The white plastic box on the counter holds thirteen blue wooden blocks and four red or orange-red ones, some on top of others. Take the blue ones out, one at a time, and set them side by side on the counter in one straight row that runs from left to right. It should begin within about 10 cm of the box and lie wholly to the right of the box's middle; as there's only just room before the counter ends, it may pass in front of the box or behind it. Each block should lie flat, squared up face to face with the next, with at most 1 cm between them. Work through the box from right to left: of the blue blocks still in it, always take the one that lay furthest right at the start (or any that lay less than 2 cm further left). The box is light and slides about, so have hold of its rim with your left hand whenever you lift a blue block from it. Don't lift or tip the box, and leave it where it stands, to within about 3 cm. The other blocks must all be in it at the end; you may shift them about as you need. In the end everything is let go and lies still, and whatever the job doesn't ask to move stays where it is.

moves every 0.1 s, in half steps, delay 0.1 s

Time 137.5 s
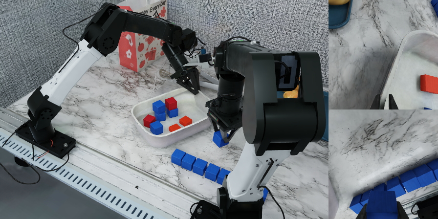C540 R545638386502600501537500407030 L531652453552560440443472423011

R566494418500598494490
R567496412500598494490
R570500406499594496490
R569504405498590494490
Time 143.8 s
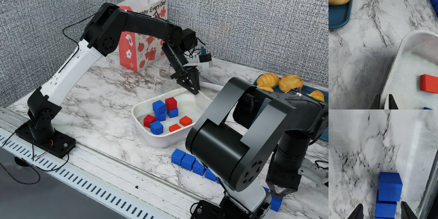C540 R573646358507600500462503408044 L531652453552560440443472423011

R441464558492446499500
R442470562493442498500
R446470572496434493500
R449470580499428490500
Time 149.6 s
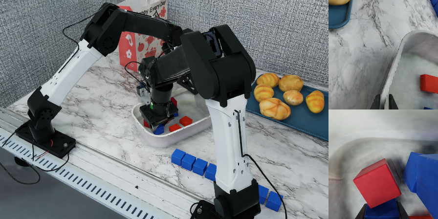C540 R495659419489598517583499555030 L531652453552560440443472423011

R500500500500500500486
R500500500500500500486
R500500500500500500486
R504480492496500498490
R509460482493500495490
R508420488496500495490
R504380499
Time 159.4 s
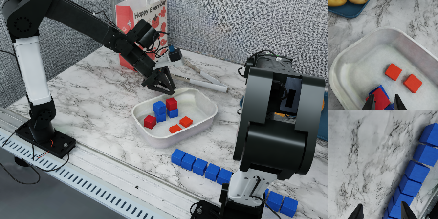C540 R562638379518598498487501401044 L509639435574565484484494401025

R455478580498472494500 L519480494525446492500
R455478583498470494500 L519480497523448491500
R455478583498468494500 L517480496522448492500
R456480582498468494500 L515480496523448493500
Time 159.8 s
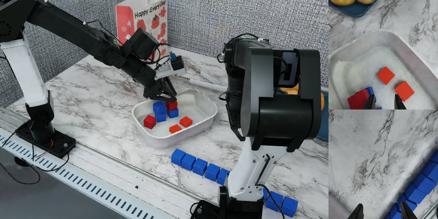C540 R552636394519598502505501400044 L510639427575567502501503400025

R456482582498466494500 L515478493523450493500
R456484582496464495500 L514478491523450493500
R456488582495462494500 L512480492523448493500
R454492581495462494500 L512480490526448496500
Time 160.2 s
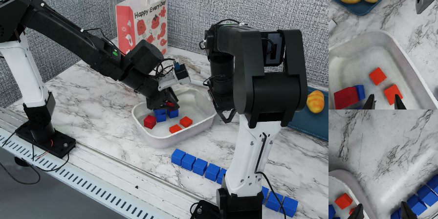C540 R543634409518598506521503402044 L510638419572567519515511402025

R451494578495462494500 L514482486526448499500
R447496574495464494500 L521482472524448498500
R443498569495468494500 L523482462523446496500
R441500560493472495500 L525492461519450494500
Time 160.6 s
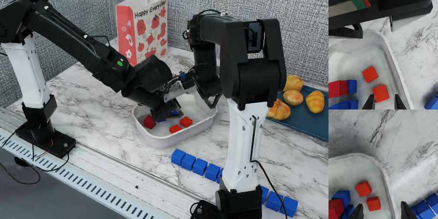C540 R533633423517598510538503408044 L514637408567566535529520406025

R442502552492478494500 L526500465515456490500
R444502545492484494500 L512516495514464491500
R444502539492488494500 L503526516513472494500
R449502533494492492500 L501524526513480494500
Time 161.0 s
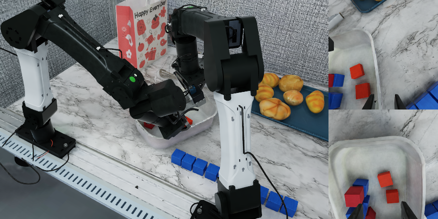C540 R521633433516598512548503412044 L516641400562565544540522411025

R454502526494498492500 L502520524513484494500
R464504520494502492500 L502514521513488494500
R473504518494502492500 L504508520512488495500
R479504518495504494500 L504502520510490494500
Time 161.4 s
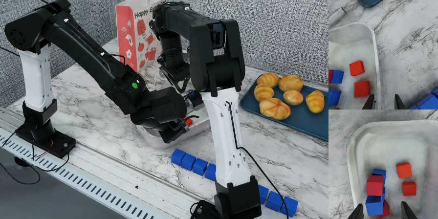C540 R511633439515598512550503413044 L516643401561565546543522412025

R478506521498504494500 L506500519510490494500
R489516512498502494500 L504500517512490495500
R500526500496502493500 L504500517512490495500
R510532494494502492500 L503500516512492495500
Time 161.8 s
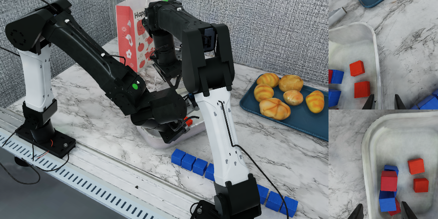C540 R507633442515598513549504413044 L516644402560564548544523413025

R512536495495502494500 L503496513509494495500
R512532498498502494500 L502494509505496496500
R512530498498502494500 L500498506
R510518502
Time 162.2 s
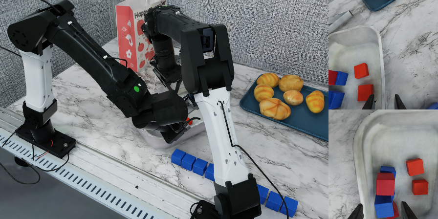C540 R508638441516598510549501413044 L516643403561561552547525415025

R508508504
R510504502
R511504501
R511504501
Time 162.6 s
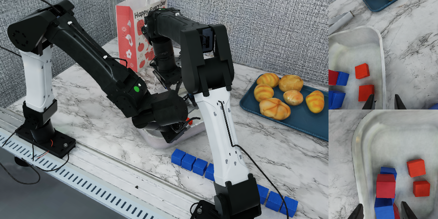C540 R508638441516598511549501413044 L516643403560560552547525416025

R510504499
R510504499
R507504499
R506504498
R503506497
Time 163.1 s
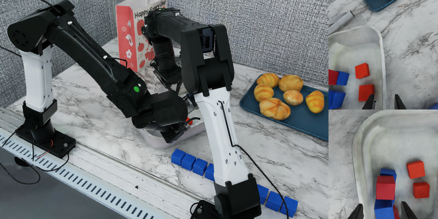C540 R508638442517598511549501413044 L516643403560560552547525416025

R502506496
R500506497
R500504497
hold
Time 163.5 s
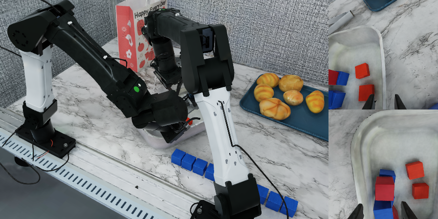C540 R509639441518598511549501413044 L516643403560560552547525416025

hold
L500516503500500500495
L500526506500500500495
L500532506
L504526505
L510514505498502494500
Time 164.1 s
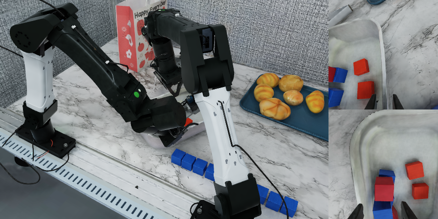C540 R509639441518598510549500413044 L514648404559562553547527416020

L511506504496502493500
L510506502498502494500
L508508501
L507510502
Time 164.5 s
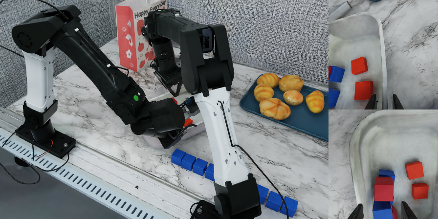C540 R509639441518598510549500413044 L515650405560561552548525416020

L505510503502502499500
L505504503
L507498502
L507496502
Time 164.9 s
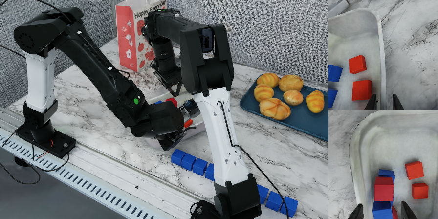C540 R509639441518598510549500413044 L514652405560561552548525416020

L507496502
L507496502
L507496502
L504496502
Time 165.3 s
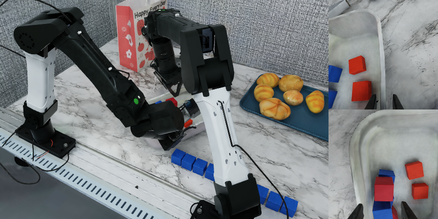C540 R509639441518598510549500413044 L515652405560561552547525416020

L504498502
hold
hold
L502500499500500500486
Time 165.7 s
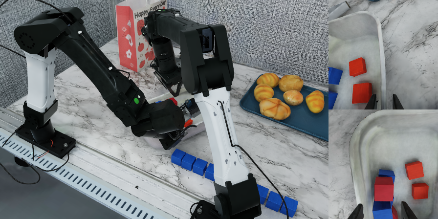C540 R509639441518598510549500413044 L515652405561560552547525416020

L500500497500500500486
L500500497500500500494
hold
hold
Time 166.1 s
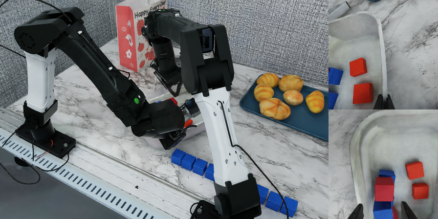C540 R509639441518598510549500413044 L515652406560560552547526416005

hold
L500500500498500501507
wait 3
R498518501
R498538501504502502500
R498552501
R497548505505502503500
R491526518511500504500
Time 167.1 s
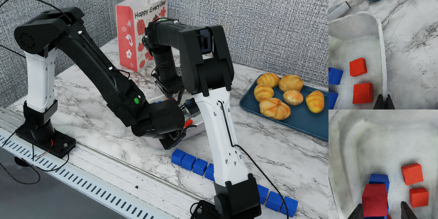C540 R509647440519598508548498412044 L515652406560560552547525416005

R496532508505500503500
R502534496
R502528496
R495510507
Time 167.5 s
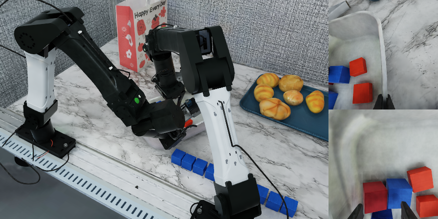C540 R510652439519598508548498412044 L515652406560561552547525416005

R493504511
R493498511
R495496510
R495496507
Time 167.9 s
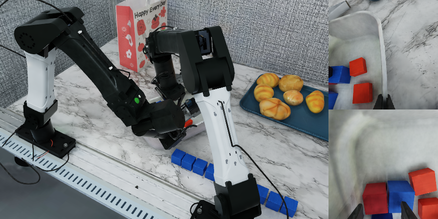C540 R510653439519598509548499412044 L515652406560561552547525416005

R495496507
R497496505
R497496503
R498496501
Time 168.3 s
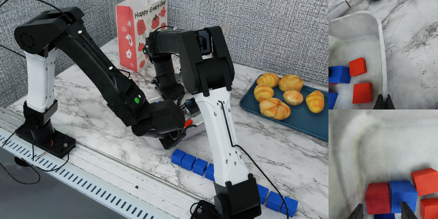C540 R509653440518598510548500412044 L515652406560561552547525416005

hold
R500496500
R498496501
R500496500
R500496500
R500494500
R498494501
R500496500
R503476497499500498500
R503458495
R502442496
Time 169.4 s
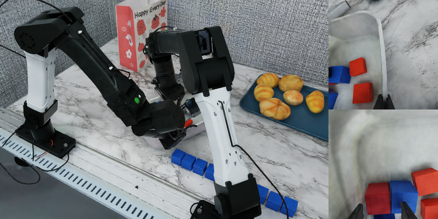C540 R509652439518598509548499412044 L515652406560561552547525416005

R500432500
R501438502
R501446502
R503462497
